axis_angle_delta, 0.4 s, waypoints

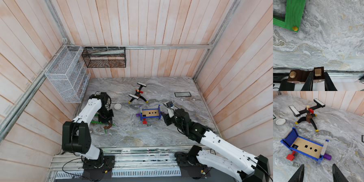R 255 -142 186, 79 33 -52, 41 -91 5, 47. L 229 243 105, -16 -20 -97, 32 -94 14, 20. Camera -117 59 880, 63 -1 -78, -2 -100 0

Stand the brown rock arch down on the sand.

right position: 0.1 3.5 2.0; rotation: 0.78 -0.59 -0.18 17.7; gripper: 4.7
left position: 2.9 -6.1 4.0; rotation: -0.66 -0.68 0.32 16.8; gripper: 0.5
